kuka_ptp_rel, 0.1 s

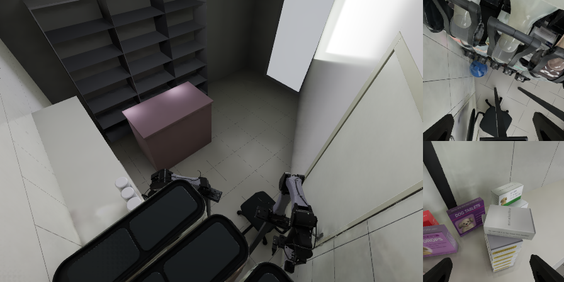R joints -60 149 49 82 -6 -2, 261 -644 139, 55 -77 -32, -82 -58 -1, 91. L joints 13 78 98 -84 7 11, 278 273 514, 44 -2 -90, -1 -100 1, 92. Camera 554 42 1526, -59 -25 -77, -39 92 0

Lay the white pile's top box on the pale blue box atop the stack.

R: PTP_REL {A1 0.24, A2 0.30, A3 0.70, A4 -0.14, A5 1.12, A6 0.13}
R: GRIP(92.0)
